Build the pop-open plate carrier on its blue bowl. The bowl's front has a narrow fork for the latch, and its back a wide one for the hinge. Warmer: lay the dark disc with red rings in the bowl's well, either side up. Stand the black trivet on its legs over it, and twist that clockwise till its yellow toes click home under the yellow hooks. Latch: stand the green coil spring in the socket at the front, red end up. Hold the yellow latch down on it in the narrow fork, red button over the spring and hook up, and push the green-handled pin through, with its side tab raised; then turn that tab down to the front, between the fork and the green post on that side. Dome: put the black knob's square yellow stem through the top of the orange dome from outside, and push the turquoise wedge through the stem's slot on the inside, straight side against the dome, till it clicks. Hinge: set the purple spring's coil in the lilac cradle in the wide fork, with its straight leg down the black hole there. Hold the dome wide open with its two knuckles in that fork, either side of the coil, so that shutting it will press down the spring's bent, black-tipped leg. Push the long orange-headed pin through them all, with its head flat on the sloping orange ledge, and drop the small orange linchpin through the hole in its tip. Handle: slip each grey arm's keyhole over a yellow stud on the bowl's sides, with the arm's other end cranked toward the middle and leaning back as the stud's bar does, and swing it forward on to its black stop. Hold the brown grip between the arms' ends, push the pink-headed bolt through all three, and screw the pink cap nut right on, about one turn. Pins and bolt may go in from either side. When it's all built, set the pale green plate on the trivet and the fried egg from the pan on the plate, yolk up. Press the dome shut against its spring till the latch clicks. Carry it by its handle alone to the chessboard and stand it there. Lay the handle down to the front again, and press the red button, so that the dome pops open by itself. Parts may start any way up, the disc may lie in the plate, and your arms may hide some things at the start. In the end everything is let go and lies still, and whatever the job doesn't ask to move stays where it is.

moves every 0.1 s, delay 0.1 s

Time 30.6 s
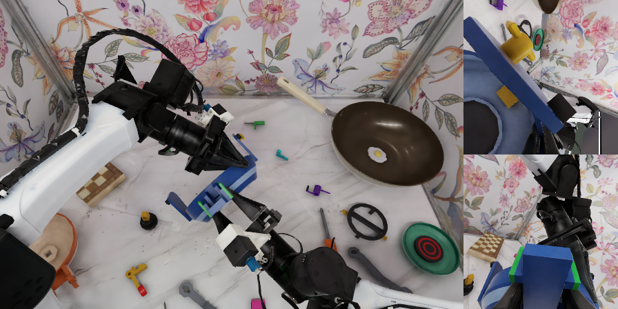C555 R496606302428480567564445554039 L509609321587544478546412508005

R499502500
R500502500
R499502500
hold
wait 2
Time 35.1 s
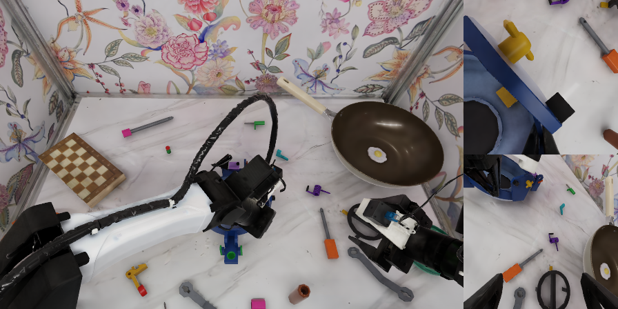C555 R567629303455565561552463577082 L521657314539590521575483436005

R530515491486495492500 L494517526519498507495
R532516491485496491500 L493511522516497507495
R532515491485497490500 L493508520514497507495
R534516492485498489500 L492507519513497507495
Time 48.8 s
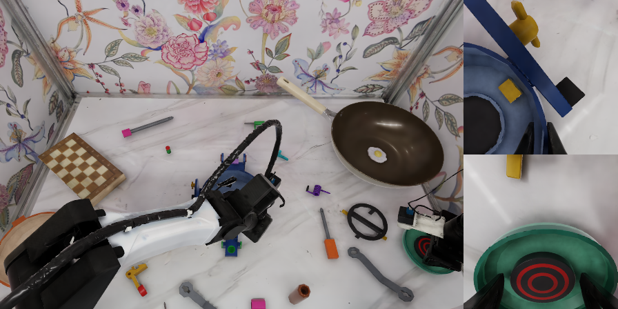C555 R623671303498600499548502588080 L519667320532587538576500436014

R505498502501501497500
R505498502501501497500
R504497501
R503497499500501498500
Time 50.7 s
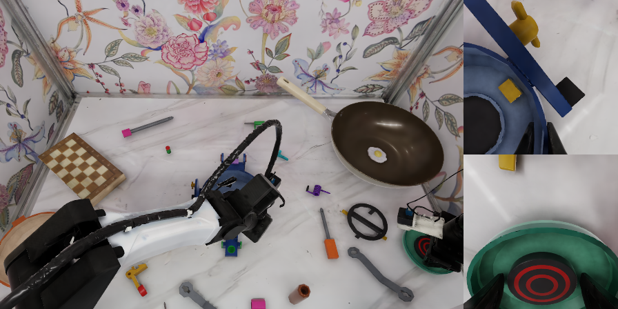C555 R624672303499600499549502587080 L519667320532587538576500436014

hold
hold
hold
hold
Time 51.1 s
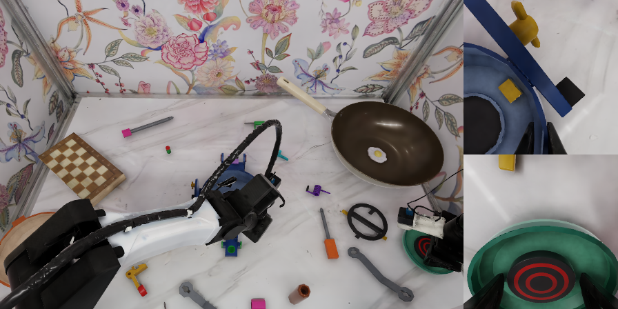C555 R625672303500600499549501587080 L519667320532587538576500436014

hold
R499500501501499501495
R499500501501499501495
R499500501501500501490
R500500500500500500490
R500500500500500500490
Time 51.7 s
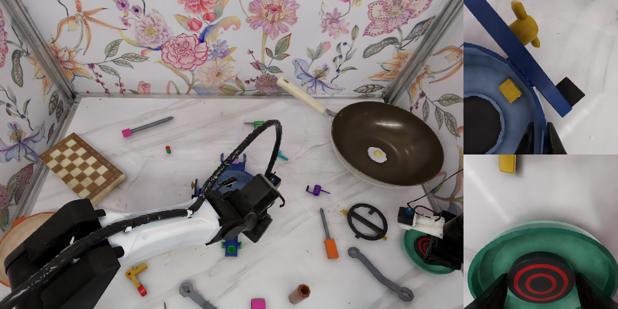C555 R624672303499600499549501587068 L519667320532587538576500436014

R500500500500500500490
R501500501500500500490
R501500501500500500495
R501500501500500500495
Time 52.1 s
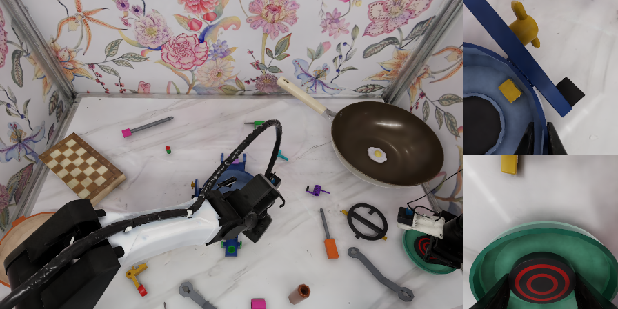C555 R624672303499600499549501587066 L519667320532587538576500436014

R501500501500500500495
R501500501500500500505
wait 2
R501492500 L497494497
R501484500 L495487494
R499470501501497500500 L491479490499500501500
R499458502501495499500 L487476486
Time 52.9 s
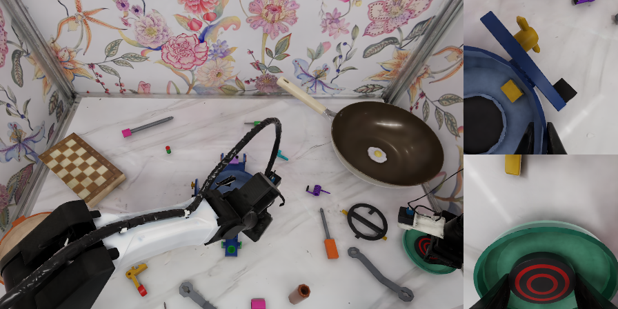C555 R624670303498600498549503587066 L519663320534586539576499435014

R489444503502488498500 L471474483498497503500
R479436503501483497500 L457472482499494503500
R467445502500481498500 L447478484499494503500
R462456501498482499500 L446486488498494504500
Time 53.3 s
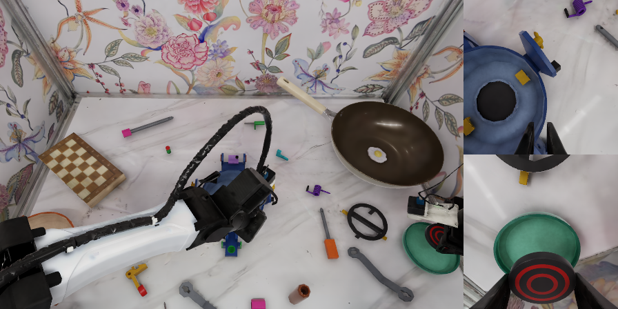C555 R622655306502600503539497592066 L513652316535584541577498436014

R461467498496485499500 L447494493498494504500
R474479497496490499500 L461503495497496505500
R475480499498492498500 L462504493497498505500
R473480502499493497500 L460501494497499505500
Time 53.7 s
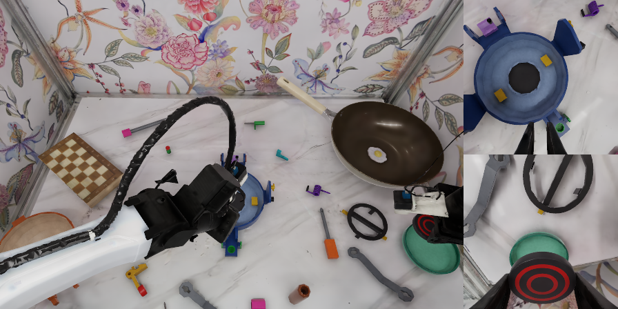C555 R610646307500600501523499597066 L500645315534583544581498442014

R467476505500492496500 L452500492497499505500
R475479505501494496500 L464501493497500504500
R475482504501496496500 L466501491497501503500
R473484504501496496500 L464504491496501503500
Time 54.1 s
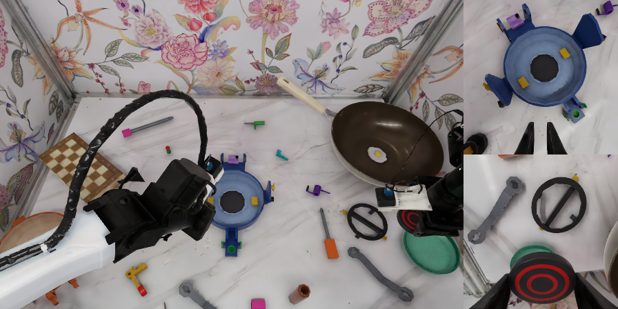C555 R599641309501600501511499599066 L488641315532582547583500445014

R466483507501494496500 L454503490496500504500
R474484506502496497500 L465503491496501503500
R476485506502498497500 L467503491496502503500
R473487506502498497500 L466505490495502503500
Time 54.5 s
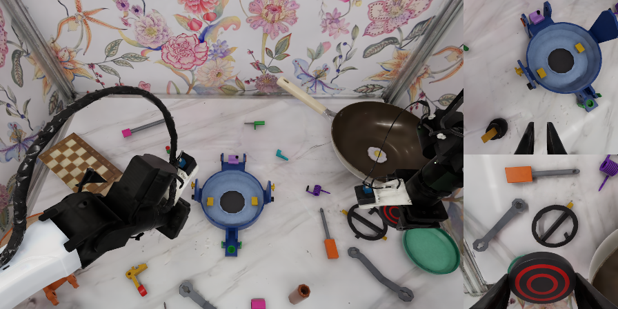C555 R588638311502600501502499600066 L476638314530581550585501447014

R465486509502495496500 L457505490495501503500
R473489507502497497500 L468505489495502503500
R475492508501498497500 L470505489495503502500
R474495509500498497500 L468506489494503502500
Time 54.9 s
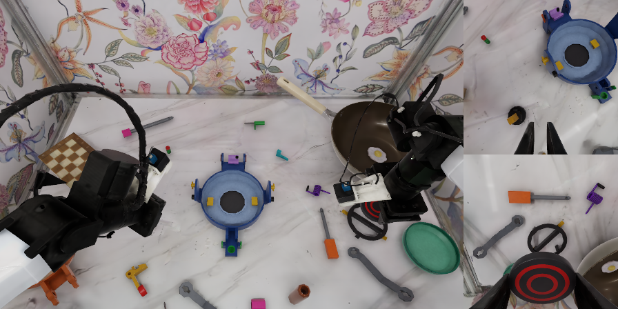C555 R577634313503600503494497600066 L464635314528581551587502450014

R466495512500496496500 L460504490495502502500
R473496510501497497500 L471505489495503501500
R474497510501498497500 L474505488495503501500
R471497511501498497500 L472505489495502500500
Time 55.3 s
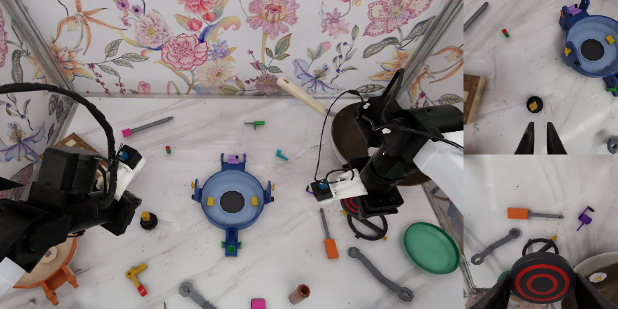C555 R566634315504600503486498599066 L452633314526581553588503453014

R464497514501496496500 L463502490496500499500
R472498511502497497500 L476503491497502499500
R474499511502498497500 L493504491496505498500
R472499511502497497500 L507506492496507498500
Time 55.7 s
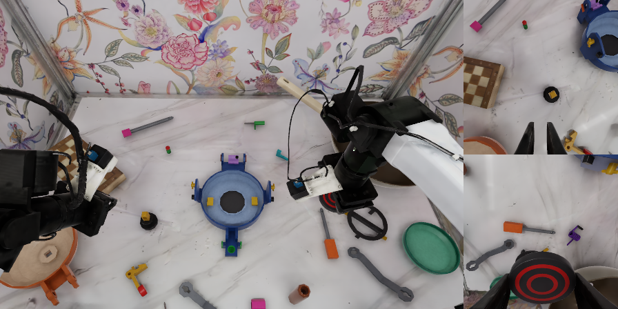C555 R555633317504600502479499598066 L440632313523581554590503457014

R463499516502495497500 L507506494496505498500
R471501512502496498500 L506505495496504498500
R473502511502497497500 L504505496496503498500
R471503511502496497500 L504505497496502499500
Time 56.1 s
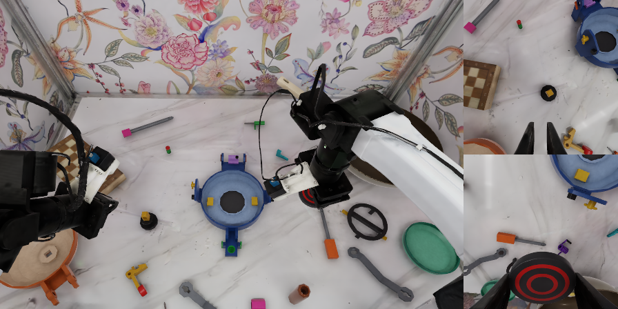C555 R544634320505600503471499596066 L441632312525581552589502454014

R462503516503494497500 L503504498497502499500
R470503512502496498500 L501502499
R472505511502496498500
R471506512503495497500
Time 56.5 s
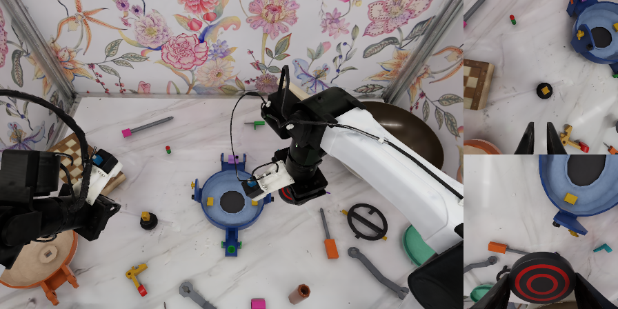C555 R533635322506600504464499593066 L442633311527583549588500453014

R463507515503493497500
R470507511502495497500
R472510510502494497500
R472511510502493497500 L499499501
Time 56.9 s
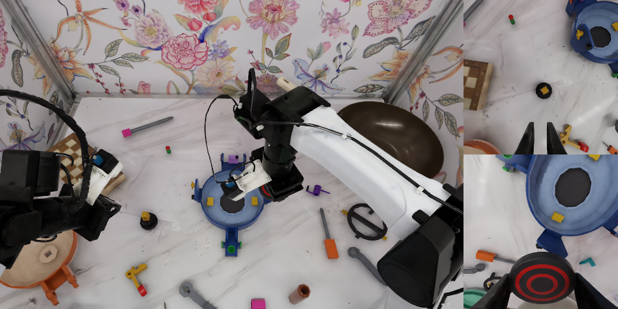C555 R523638325507600505457499590066 L442633311527583549588499452014

R465513514503491497500
R473511511503493498500 L499498501
R474517509502491497500 L499499501
R475519510503489497500
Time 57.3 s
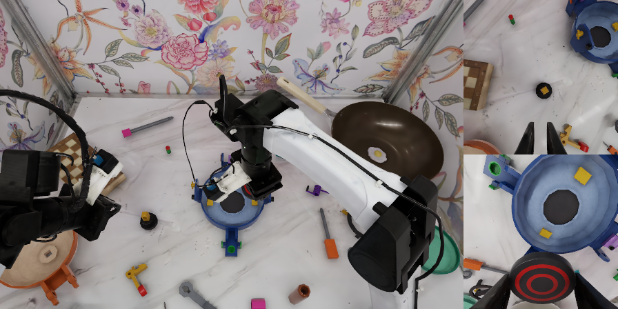C555 R513642327508600506450499587066 L442633311527583549588499452014

R468524515503487497500
R470532514503486497500
R475534512504486498500
R482531510504487498500
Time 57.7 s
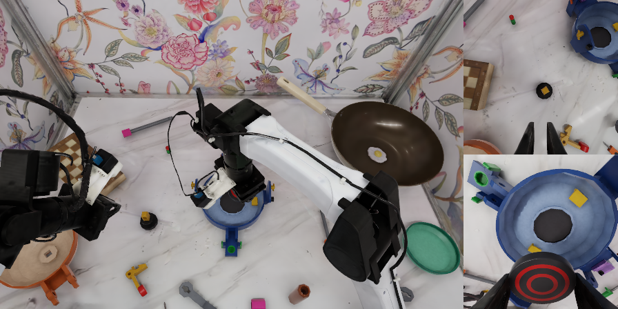C555 R505650329509599506441501581066 L442633311527583549588500453014

R487527510504489499500
R490523510504491498500
R493522508504493498500
R495520506503495498500
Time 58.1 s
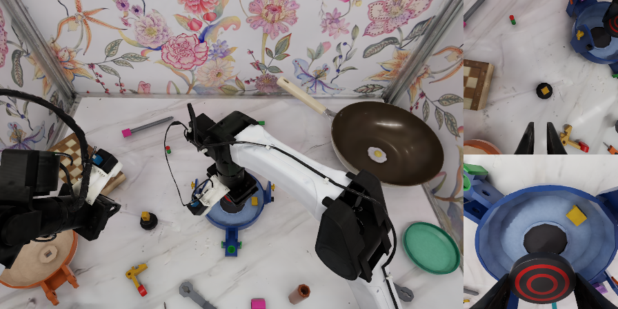C555 R502657330508599507433500574066 L442633311527583549588500453014

R497519505503496498500
R497517505503497498500
R497517505503498498500
R497516505503498498500
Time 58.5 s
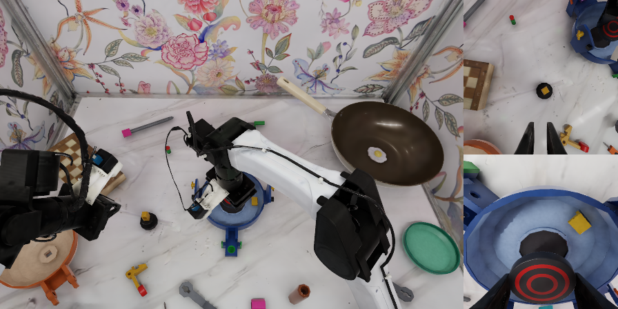C555 R501660330508599508431500572066 L442633311527583549588500453014

R498517504503498498500
R498515504502498498500
R499512504502498498500
R498508504503499498500
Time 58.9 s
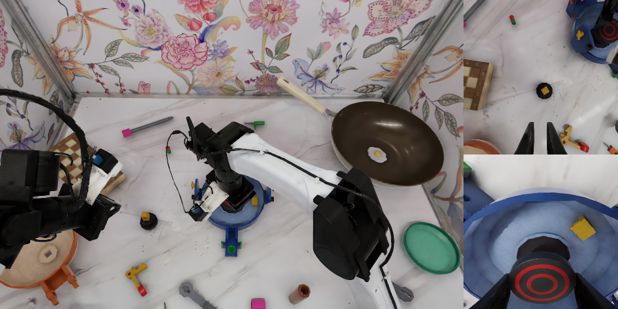C555 R501663330508599508430500572066 L442633311527583549588500453014

R499506504503499498500
R499506503502499498500
R500506502502499498500
R500506502
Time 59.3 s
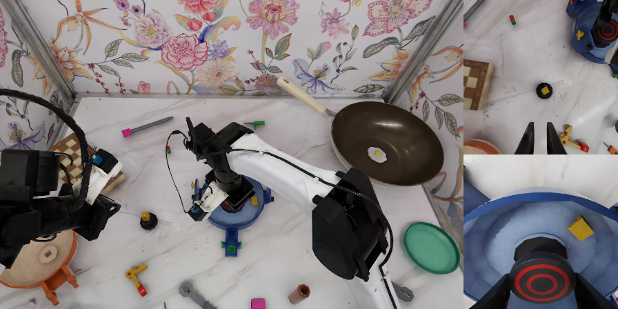C555 R501664331508599509430499572066 L442633311527583549588500453014

R500505501
R500503501
hold
hold
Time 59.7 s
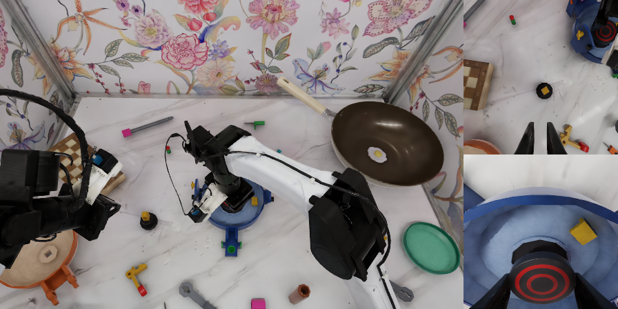C555 R500665331509599511430499571066 L442633311527583549588500453014

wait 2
R501501502
R501502504501501501500
R501504504
R502504503
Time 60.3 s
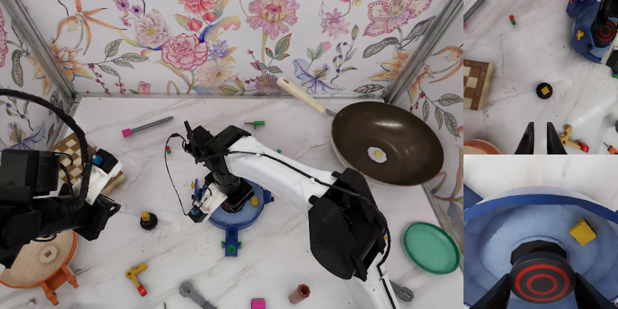C555 R500666331509599511429499571066 L442633311527583549588500453014

R502503503
R502502503
R501501503
R501501503
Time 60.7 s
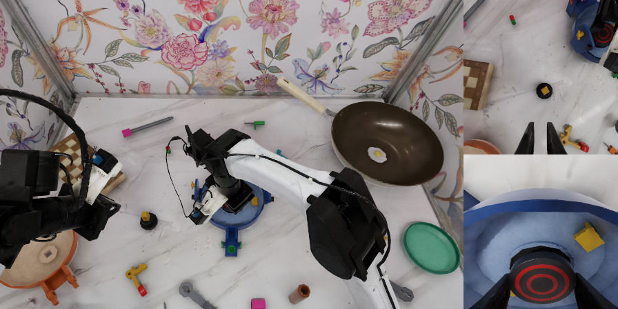C555 R501668331509599511429499571066 L442633311527583549588500453014

R501501503
R501501503
R501501502
R501501502
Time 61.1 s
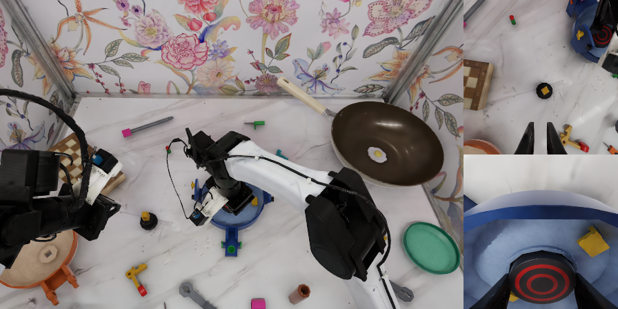C555 R501670331509599511429499571066 L442633311527583549588500453014

R499500499499500501500
R497500497
R496500495498500502500
R496500496497500503500
R497500497497500504500
R498501498496500505500
R498501498495500505500
R496501497494500506500
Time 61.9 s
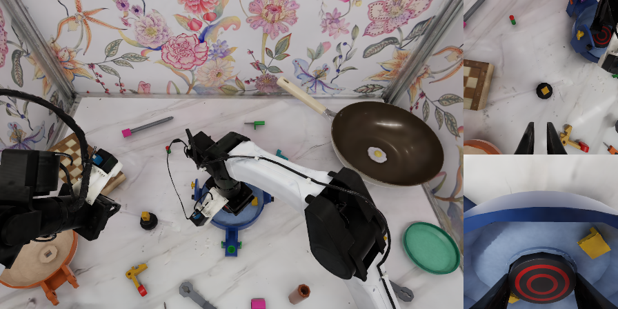C555 R501670331509599510429499570066 L442633311527583549588500453014

R496501497494500506500
R497501497494500506500
R497501497494500506500
R497501497494500506500
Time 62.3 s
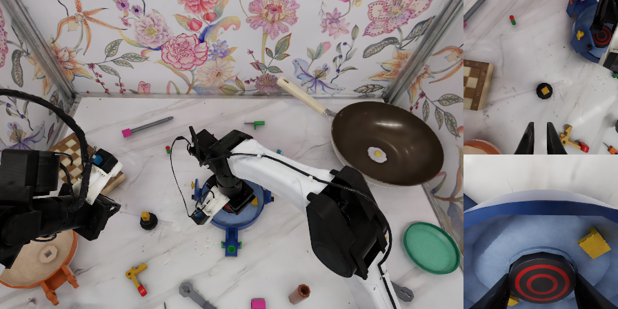C555 R501670331506600507429499570066 L442633311527583550588500453014

R496501497494500506500
R497502497494500506500
R498502499495501505500
R500502500496501505500
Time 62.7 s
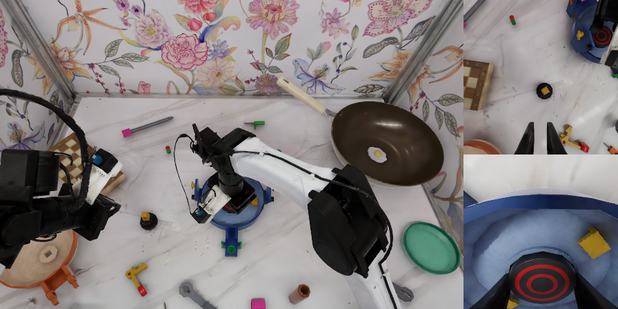C555 R501670331503600504429499570066 L442633311527583550588500453014

R500501500497501504500
R499501500498501503500
R499500500498501502500
R499500500498501502500
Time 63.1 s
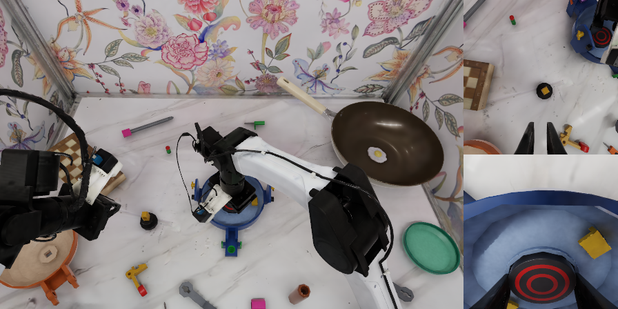C555 R501670331502600503429499570066 L442633311527583550588500453014

R499500500498501502514
R499500500498501502510
R499500500498501502505
hold
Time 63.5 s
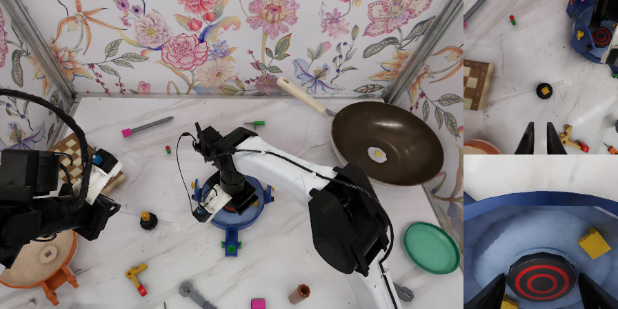C555 R501670331501600502429499570077 L442633311527583550588500453014

hold
hold
hold
hold
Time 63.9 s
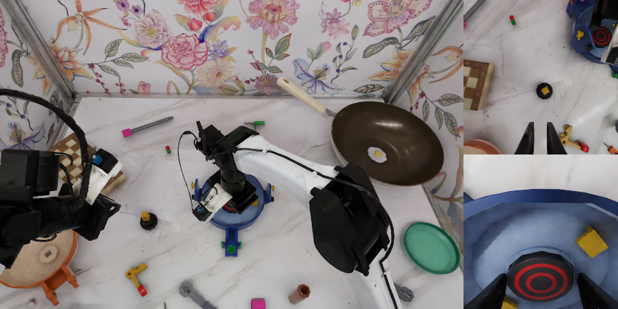C555 R501670331499600501429499571076 L442633311527583550588500453014

hold
R501501499
R501501499
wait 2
R501493499
R501485499
R501472499500501501500
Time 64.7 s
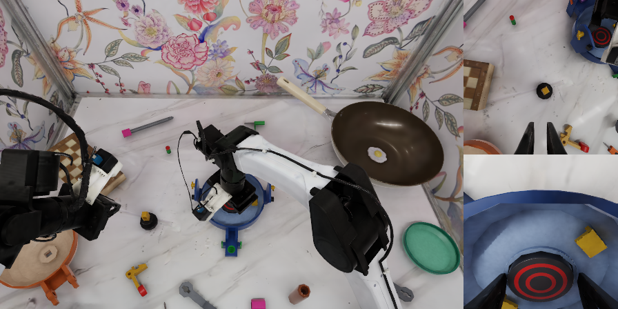C555 R500669331500600501429499571075 L442633311527583550588500453014

R502463497500503501500
R509450495499510504495
R516440492499517507495
R529435489499523509490
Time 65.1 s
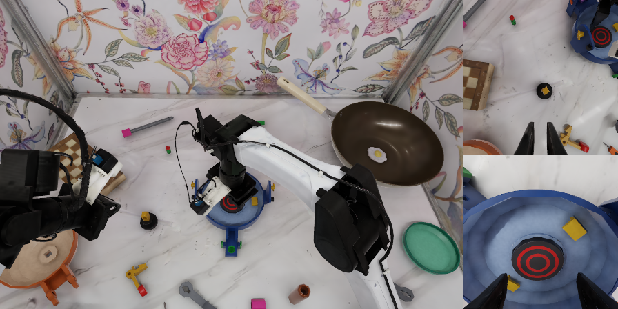C555 R501661331498600499433499575071 L442633311527583550588500453014

R537432488501526511490
R541444485501524511490
R541460483499521509490
R538471484499519508490
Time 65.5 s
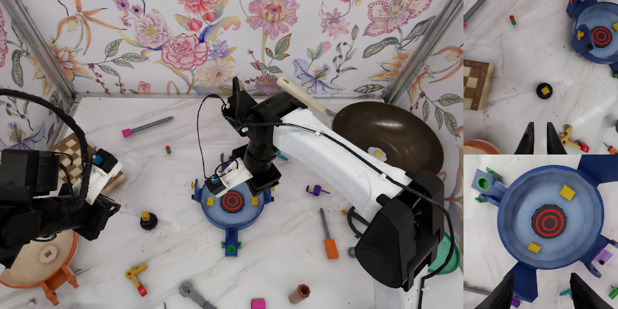C555 R513644330489599502451493587058 L442633311527583550588500453014

R537478486499517508490
R539479487500516509490
R539478489502516509490
R524482493503511508490
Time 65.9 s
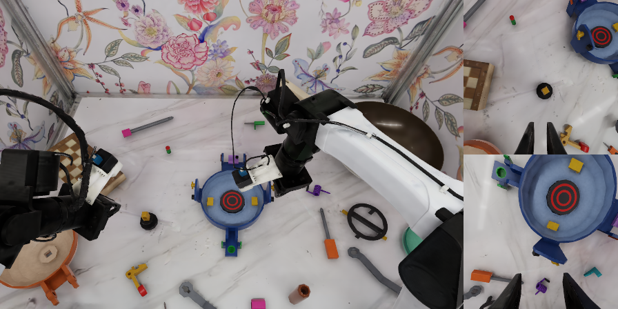C555 R527639326485599501468494595043 L442633311527583550588500453014

R523484493504510508490
R527488492503511508494
R535489489502513508500
R527487494504510506500
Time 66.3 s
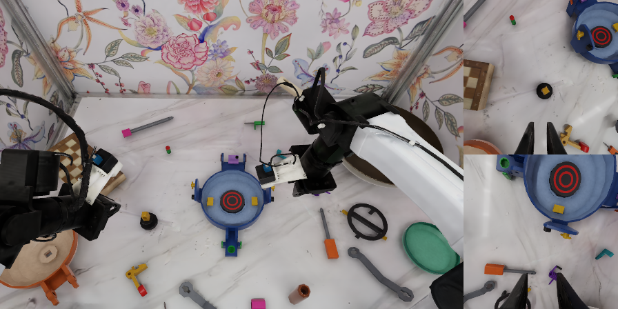C555 R537636324480598502480494598032 L442633311527583550588500453014

R525488494504509507500
R527491492504509507500
R536494489503511508500
R527492493504508506500
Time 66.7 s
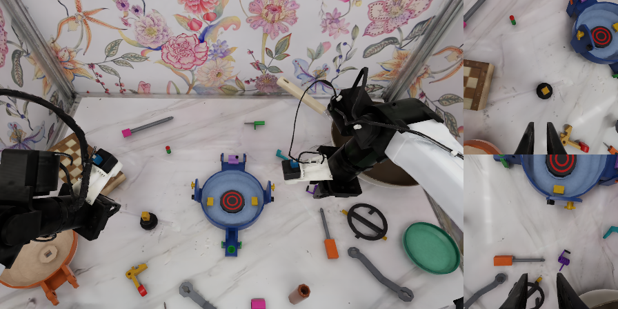C555 R551634322476597505496494600032 L442633311527583550588500453014

R525492493505507506500
R526496492504507506500
R535499489503509507500
R526497493504507505500
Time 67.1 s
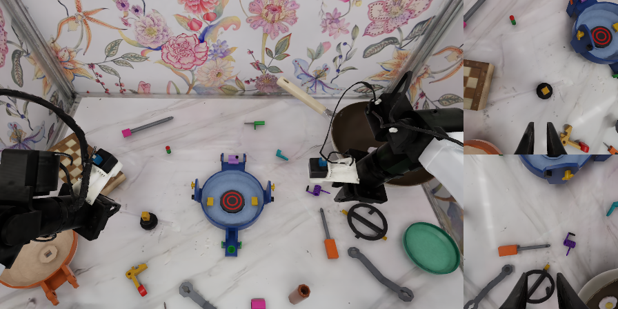C555 R562634320472596509508493599032 L442633311527583550588500453014

R524498492504506506500
R526501491504507506500
R535503489503510507500
R525501492504507505500
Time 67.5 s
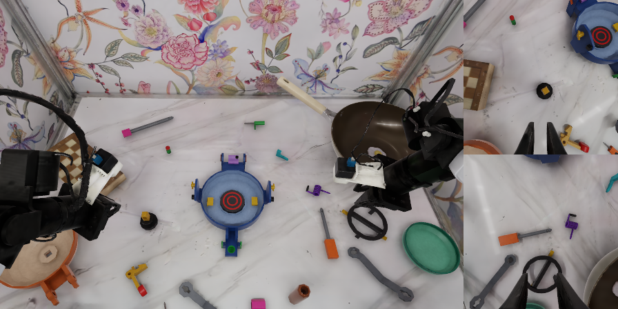C555 R572635318469594512519494598032 L442633311527583550588500453014

R521503493504507505500
R522507493504508506500
R529510493505511507500
R531516495505514507500
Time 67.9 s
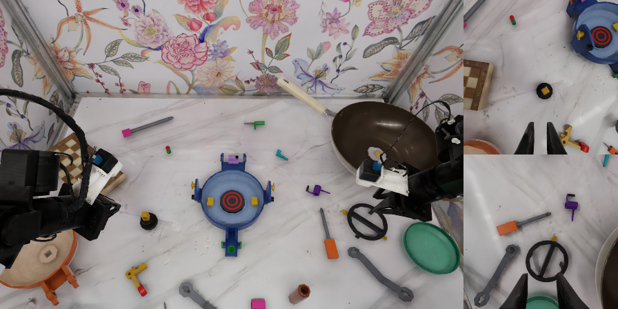C555 R584639316466593515534497594032 L442633311527583550588500453014

R528521498505515507500
R519518500505512506500
R514523504505512506500
R508526506505511506500
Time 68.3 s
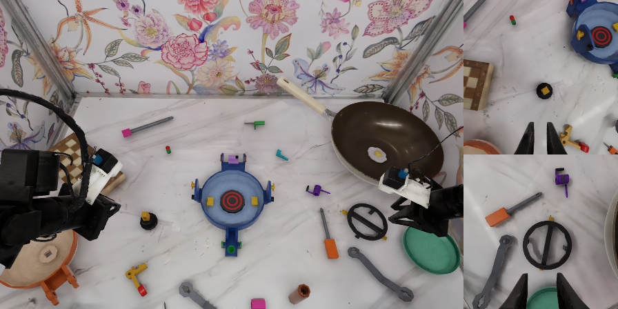C555 R593645314463590522548499588032 L442633311527583550588500453014

R506529506504512506500
R505522507504511504500
R502516510505508503500
R499513510505506502500
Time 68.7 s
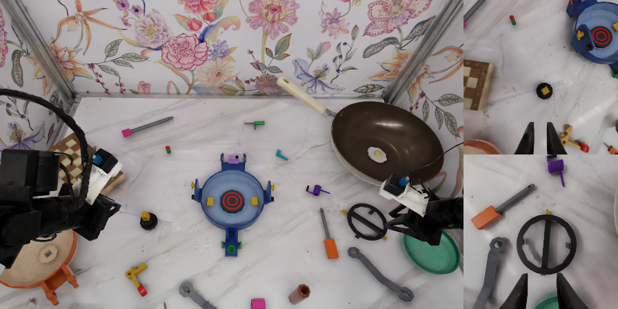C555 R595653314461589525556501583032 L442633311527583550588500453014

R497513509504504502500
R496512507503504502500
R496510507503503501500
R495509506503503501500
